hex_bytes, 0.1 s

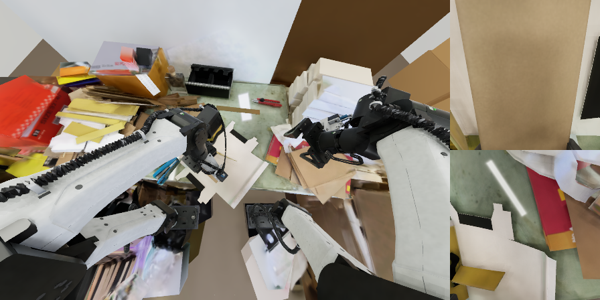R 240 381 177, -28 89 35, 67 44 -59, 93. L -79 468 142, 0 100 0, -66 0 -75, 49. Camera 547, 1 92 38, 100 -1 0

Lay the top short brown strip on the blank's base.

80080080080080080000180080080080280A7FF8A8
